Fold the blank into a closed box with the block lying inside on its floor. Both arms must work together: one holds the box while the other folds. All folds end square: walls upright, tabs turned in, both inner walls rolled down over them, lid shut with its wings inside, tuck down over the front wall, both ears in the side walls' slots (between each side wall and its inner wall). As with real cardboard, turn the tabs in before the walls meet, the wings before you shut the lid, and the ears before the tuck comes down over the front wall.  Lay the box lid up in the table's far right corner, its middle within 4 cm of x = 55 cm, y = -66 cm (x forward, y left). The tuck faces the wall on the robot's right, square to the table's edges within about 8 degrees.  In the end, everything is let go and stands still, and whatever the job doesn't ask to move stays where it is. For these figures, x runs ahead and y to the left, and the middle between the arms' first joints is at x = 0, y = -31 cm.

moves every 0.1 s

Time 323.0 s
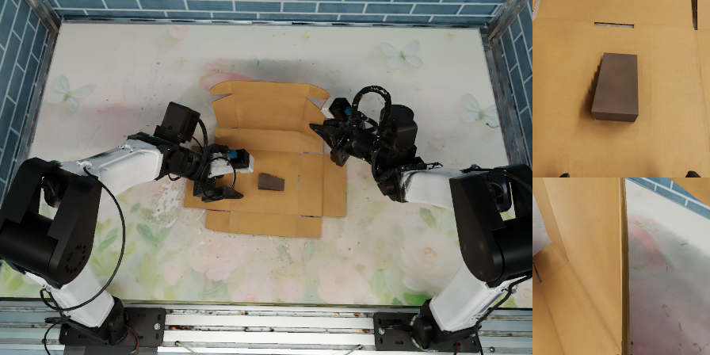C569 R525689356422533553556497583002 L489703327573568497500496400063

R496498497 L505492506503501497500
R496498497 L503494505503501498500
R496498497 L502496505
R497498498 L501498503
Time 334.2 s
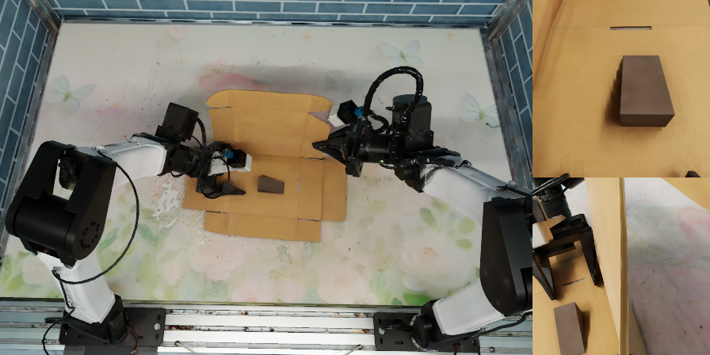C569 R525682342411538525532515593002 L490708331579561496494501400062

R502495509511502498498 L494513497498499507500
R502495509511502498498 L494513497498499507500
R501495509510502498498 L494513497499499507500
R501495509510502498498 L494513497499499507500
R501495509510502498498 L494513497498499507500
R502495509510502498498 L494513497498499507500
R502495509510502498498 L494513497498499507500
R502495509510502498498 L494513497499499507500
R502495509510502498498 L494513497499499507500
R502495509510502498498 L494513497498499507500
R501495512513501499498 L494513497498499507500
R501494515515500499498 L494513497498499507500
R501494515516500499498 L494513497499499507500
R501494515515500499498 L494513497498499507500
R501494515515501499498 L494513497498499507500
R501494516514501499498 L495513497498499507500
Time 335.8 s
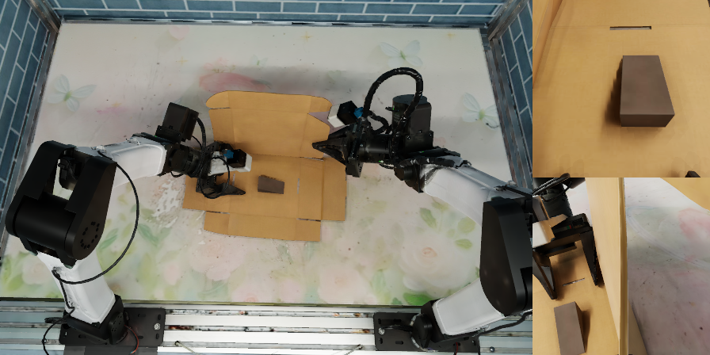C569 R525682341411538524532514594002 L490708331579561496494501400062

R501494516514501499498 L494513497499499507500
R501494516514501499498 L494513497498499507500
R501494516514501499498 L495513497498499507500
R501494516514501499498 L495513497499499507500
R501494516514501499498 L494513497498499507500
R501494516514501499498 L494513497498499507500
R501494516514501499498 L495513497499499507500
R501494515514501499498 L495513497499499507500
R501494515514501499498 L495513497498499507500
R501494515514501499498 L495513497498499507500
R502494515514501499514 L495513497498499507500
R502493515513501499512 L495513497499499507500
R502496515509502499509 L495513497498499507500
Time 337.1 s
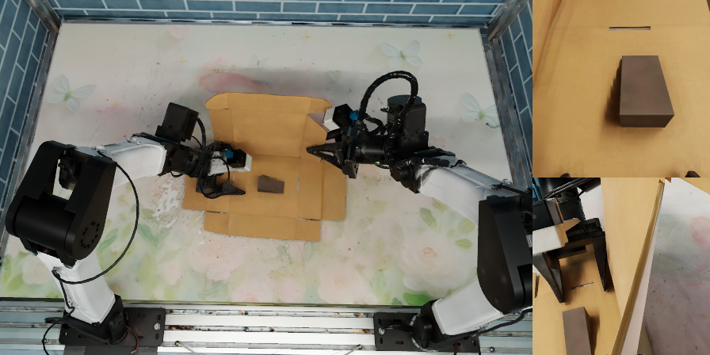C569 R523682340409535521526512596013 L490708331579561496494501400062

R510499519503506498500 L495513497498499507500
R511501519494506498500 L494513497498499507500
R512502518487506498500 L495513497498499507500
R513503518482507498500 L495513497498499507500
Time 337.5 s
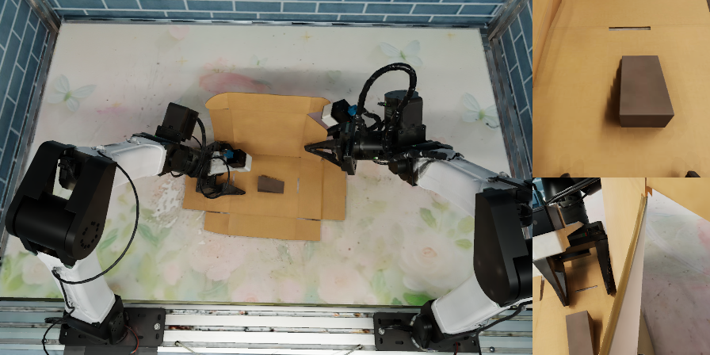C569 R521682341408535516523518596013 L490708331579561496494501400062

R514505516478507497500 L495513497498499507500
R515506520476508497500 L495513497498499507500
R516507523474507496500 L495513497498499507500
R516508527474507496500 L495513497498499507500
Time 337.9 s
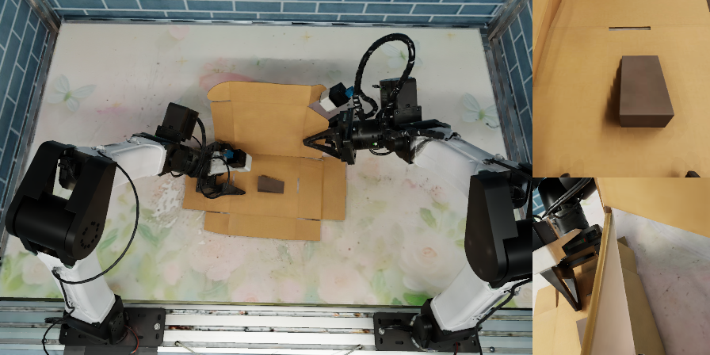C569 R521682344407536508522536591013 L490708331579561496494501400062

R517508529473507496500 L494513497498498507500
R520509526473507495500 L495513497498499507500
R522510522473507495500 L495513497498499507500
R521509519478507495506 L495513497498499507500
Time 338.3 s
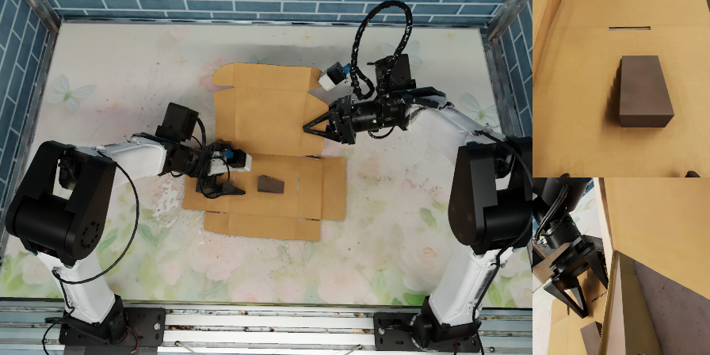C569 R521682352407537499522559578014 L490708331579561496494501400062

R519509516484507495506 L495513497498498507500
R517508515489506495500 L495513497498499507500
R517507517492506495500 L495513497498499507500
R517507519494506495500 L495513497498499507500
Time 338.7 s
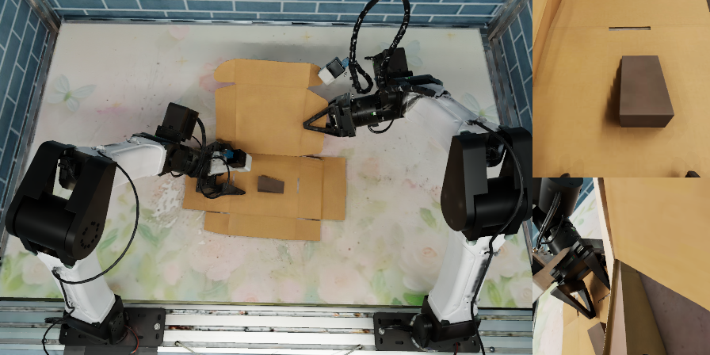C569 R521683354407536495522567571018 L490708331579561496494501400062

R517507519495506494500 L495513497498499507500
R517507519495506494500 L495513497498499507500
R518506517496506494500 L495513497498499507500
R518507514497506494500 L495513497498499507500
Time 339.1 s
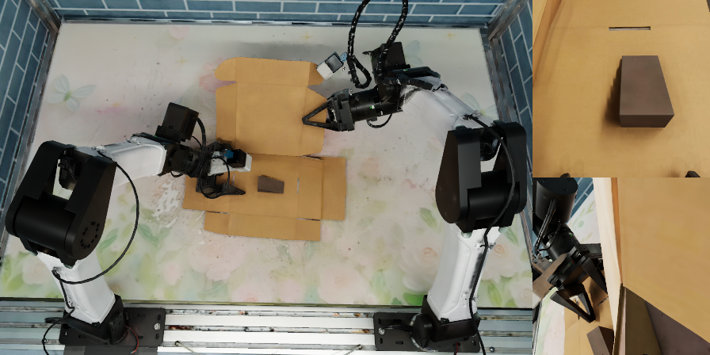C569 R521683356407536493522570568018 L490708331579561496494501400062

R518507512498506495500 L495513497498499507500
R518507512499506495500 L495513497498499507500
R518507513500506495500 L495513497498499507500
R518507513500506495500 L495513497498499507500
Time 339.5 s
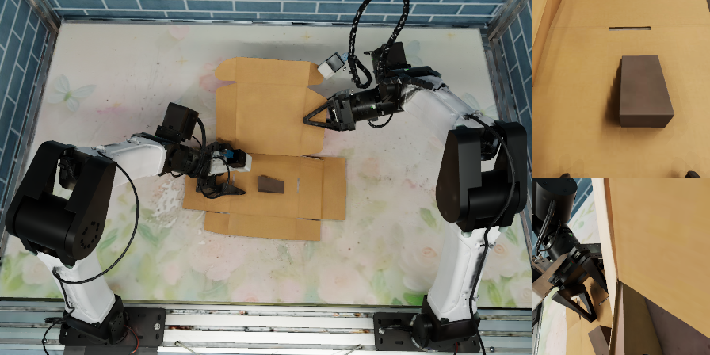C569 R522683356407536494523570567018 L490708331579561496494501400062

R516507511500505495500 L495513497498499507500
R511507508500504495500 L495513497498499507500
R505506504500502495500 L495513497499499507500
R502504502500501496500 L495513497499499507500
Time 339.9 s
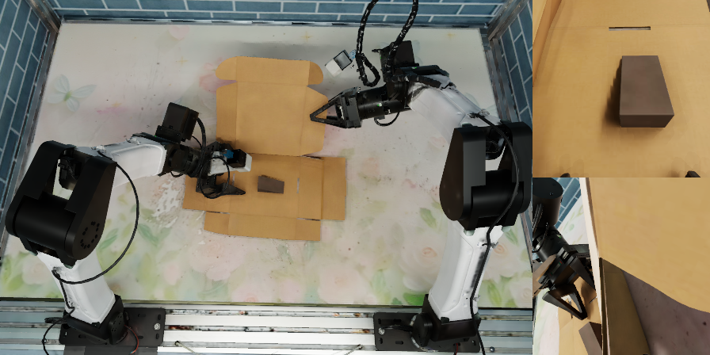C569 R525684359408539497527570566018 L490708331579561496494501400062

R501502501 L495513497498499507500
L495513497498499507500
L495513497498499507500
L495513497498499507500
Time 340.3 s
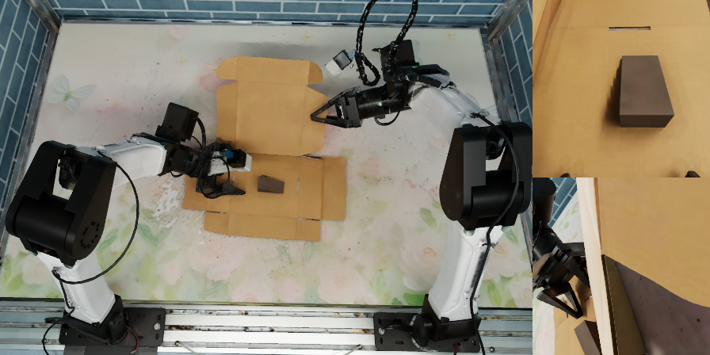C569 R526685359409541498529569566018 L490708331579561496494501400062

L495513497498499507500
L495513497498499507500
R498496503500502504500 L495513497498499507500
R497492506499505506500 L495513497498499507500
R496489507498508510493 L495513497498499507500
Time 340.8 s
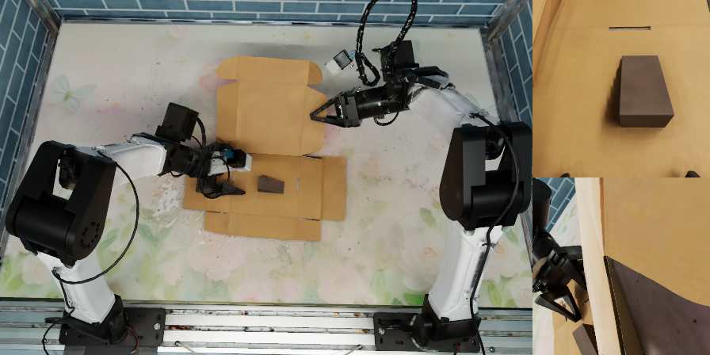C569 R525686360408540500531571563017 L490708331579561496494501400062

R496483506498509513493 L495513497498499507500
R497477503500509513493 L495513497498499507500
R497472502503507513500 L495513497498499507500
R498474499506504510488 L494513497498499507500
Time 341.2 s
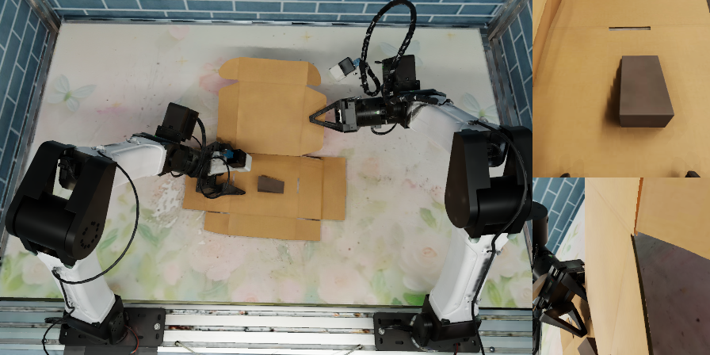C569 R525687359406533506531579553007 L490708331579561496494501400062

R498478498507501508490 L495513497498499507500
R500485501505500505500 L495513497498499507500
R501493506503501502500 L495513497498499507500
R502496509498501502500 L494513497498499507500
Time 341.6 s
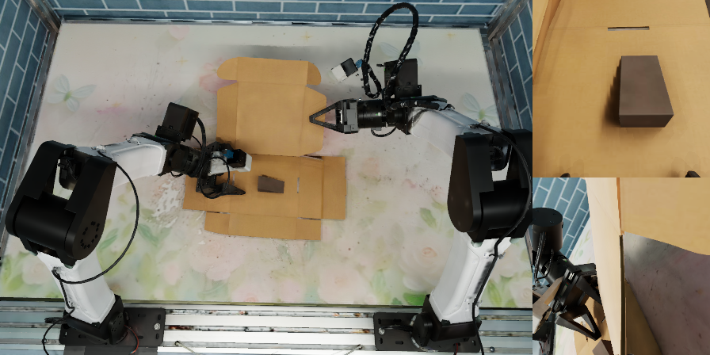C569 R525686358404529506528581551002 L490708331579561496494501400062

R502498512494501502500 L495513497498499507500
R502500515490501503498 L495513497498499507500
R502502515489500503498 L494513497498499507500
R502503515488500503498 L495513497498499507500
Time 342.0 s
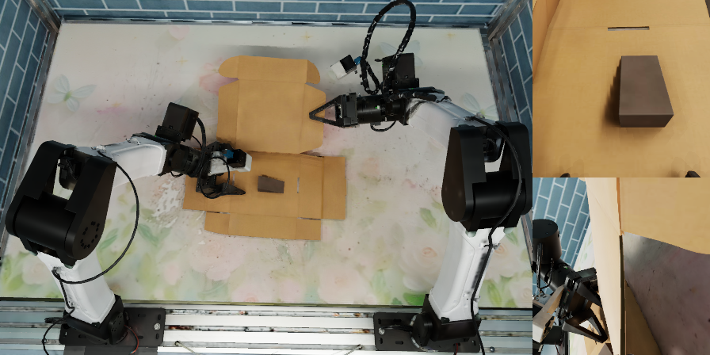C569 R525688361404528503527588539002 L490708331579561496494501400062

R502503516488500502498 L495513497498499507500
R503504514489500502498 L495513496498499507500
R504504511490500502498 L495513497498499507500
R504501508495500502498 L494513497498498507500
